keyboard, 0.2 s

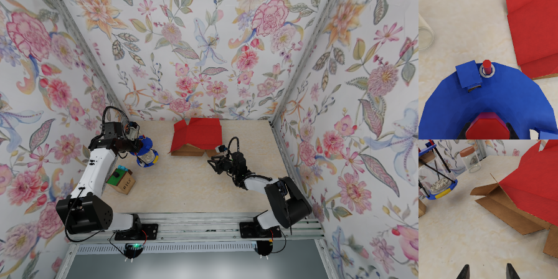R 11 745 447, -80 29 53, 60 33 73, 33. L -379 660 494, 12 77 62, 98 -1 -17, 30. Camera 881, 0 78 63, 100 0 0

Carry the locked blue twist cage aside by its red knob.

R> d14 f18 w14 k6 e10 j5 x7 L> a44 f5 w17 k1 q5 x30
